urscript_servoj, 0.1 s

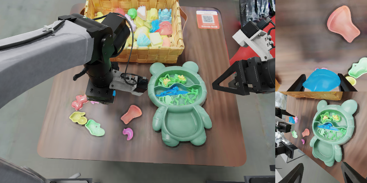R joints 21 72 58 -51 -29 16, 235 -126 170, 16 59 -79, 25 -80 -54, 69. L joints -29 99 68 -58 1 69, 266 168 59, -1 0 -100, -99 13 1, 57. Camera 39 81 573, 41 0 -91, -1 -100 0
servoj([0.3690, 1.2585, 1.0199, -0.8936, -0.5017, 0.2773]) # right
rq_move(64) # right
servoj([-0.5022, 1.7350, 1.1841, -1.0151, 0.0142, 1.1987]) # left
rq_move(97) # left

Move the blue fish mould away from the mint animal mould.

rq_move(61) # right
servoj([-0.5287, 1.8029, 1.2484, -1.0169, 0.0157, 1.5139]) # left
rq_move(107) # left
